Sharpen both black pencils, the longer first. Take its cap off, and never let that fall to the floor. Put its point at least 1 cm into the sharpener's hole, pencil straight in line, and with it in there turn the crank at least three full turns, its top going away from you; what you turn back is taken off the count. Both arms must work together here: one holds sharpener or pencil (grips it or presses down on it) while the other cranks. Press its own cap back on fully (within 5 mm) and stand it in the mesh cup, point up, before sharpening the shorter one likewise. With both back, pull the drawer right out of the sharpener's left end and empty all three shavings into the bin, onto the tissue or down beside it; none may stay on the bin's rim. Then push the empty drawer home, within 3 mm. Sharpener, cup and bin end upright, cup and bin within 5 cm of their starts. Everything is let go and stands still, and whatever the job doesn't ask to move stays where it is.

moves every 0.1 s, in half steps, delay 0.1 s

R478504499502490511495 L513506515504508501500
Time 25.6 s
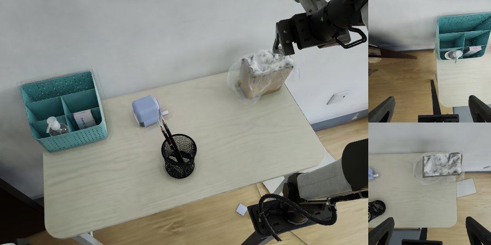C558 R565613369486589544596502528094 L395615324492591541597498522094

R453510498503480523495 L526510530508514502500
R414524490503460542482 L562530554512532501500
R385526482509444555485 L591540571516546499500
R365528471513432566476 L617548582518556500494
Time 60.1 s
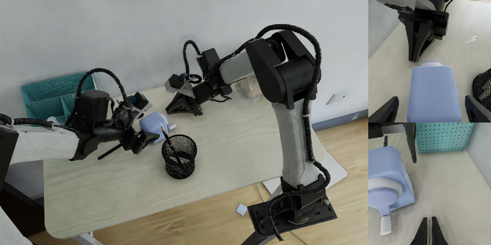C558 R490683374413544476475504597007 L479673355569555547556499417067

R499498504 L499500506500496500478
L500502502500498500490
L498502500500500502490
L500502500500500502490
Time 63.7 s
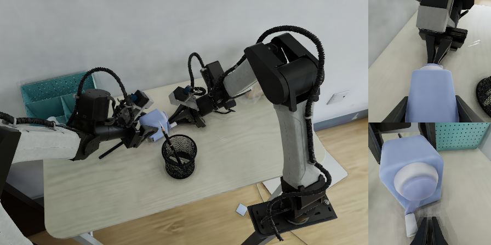C558 R493687363413541474474505596007 L480673356569554549557501418057

R531472449501504496500 L499506496
R527452461509504498500 L498506498
R516434483518504504500 L498506498
R509424494521504507500 L498506498
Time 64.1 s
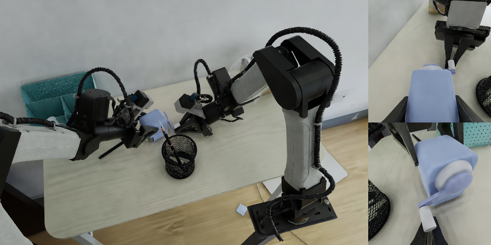C558 R497684357413542474474506596007 L480673356569554548557501418057

R507426495521504507500 L499506496
R506428493521504507500 L498506498
R501430496521502508500 L498506498
R497432503521502508500 L498506498
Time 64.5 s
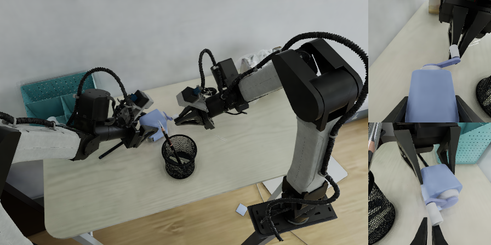C558 R497673357411540479475494597007 L480673356569554548557500418057

R486448519519500508500 L498506498
R474456533517500506500 L498506498
R466464546515498505500 L498506498
R463478549511498504500 L498506498
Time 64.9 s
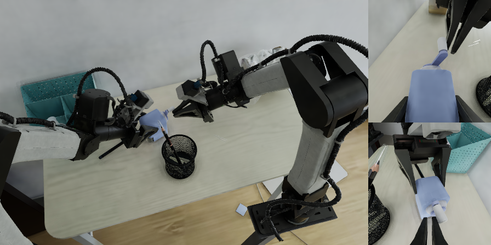C558 R495666361409538483475485596007 L480673356569554548557500418057

R464498545506500501500 L498506498
R465506540504498501500 L498504498
R463514537 L498504498
R461522539502498498500 L498504498
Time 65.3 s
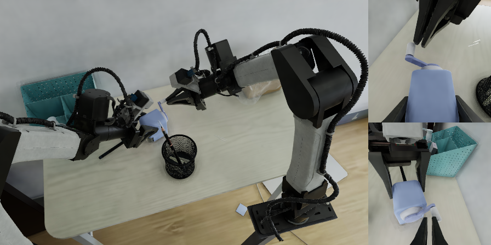C558 R490665370408537484475481595007 L480673356569554548557500418057

R471540522495498495500 L498504498
R477552511491498494500 L498504498
R488558499490500492500 L498504498
R491558496488500491500 L498504498
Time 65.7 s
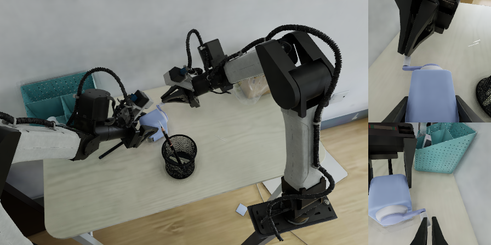C558 R487672375409538482474485595007 L480673356569554548557500418057

R493556494490500492500 L498504498
R493558494490500492500 L498504498
R502552480488500491500 L498504498
R511544470488500491500 L498504498
